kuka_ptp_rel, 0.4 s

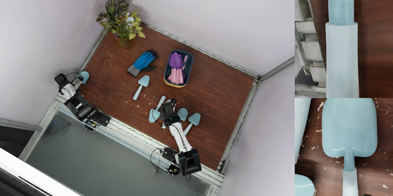R joints 43 81 48 -39 4 35, 216 -115 71, 25 14 -96, 15 -98 -11, 39. L joints 71 76 32 -32 -5 78, 66 529 19, 0 24 -97, -13 -96 -24, 28. Camera -36 -100 1482, 20 10 -97, 46 -89 0

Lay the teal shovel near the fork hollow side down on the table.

R: PTP_REL {A1 -6.92, A2 -2.19, A3 -1.40, A4 6.65, A5 -14.81, A6 -0.45}
R: GRIP(44.9)
L: PTP_REL {A1 0.10, A2 -0.66, A3 0.60, A4 -1.27, A5 0.14, A6 -0.27}
L: GRIP(12.7)
